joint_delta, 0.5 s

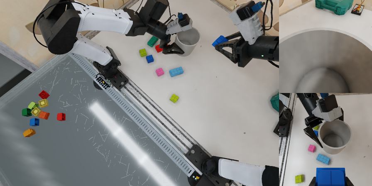R joints 35 92 97 -61 -36 -41, 257 -6 309, 3 76 -65, 100 -3 0, 31. L joints -15 64 29 4 39 20, 275 121 169, 47 -78 -41, -85 -53 3, 88. Camera -119 -24 714, 20 21 -96, 71 -71 -1

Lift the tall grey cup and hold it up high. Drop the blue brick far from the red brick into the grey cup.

R575600510626547572469 L446524521528484486459
